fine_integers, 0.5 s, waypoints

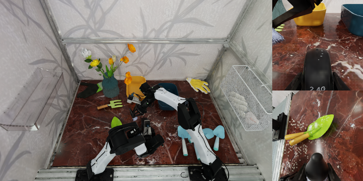R 339 92 94, -36 69 -63, 85 -3 -52, 35. L 287 14 22, 95 4 -31, 4 -100 0, 51. Camera -155 98 900, 66 -3 -75, -2 -100 1
33909,9195,9421,-17881,-13788,-1921,3523,28684,1377,2247,-25215,-438,-18338,5135

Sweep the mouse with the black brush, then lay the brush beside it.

33316,6145,8319,-18852,-13474,-545,0,28699,1494,1963,-25251,-211,-18133,1032
